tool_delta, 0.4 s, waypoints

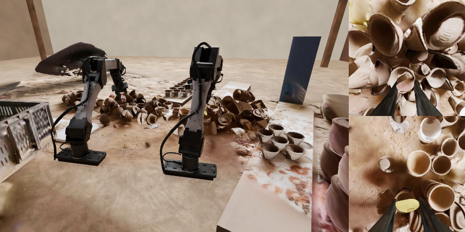R 134 352 987, -36 92 13, 19 -6 98, 42. L -342 382 1236, 10 94 32, 96 -18 21, 29. Camera 489, 0 39 92, 100 0 0

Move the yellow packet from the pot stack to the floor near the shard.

R507502491499500500494 L506500492500500500494
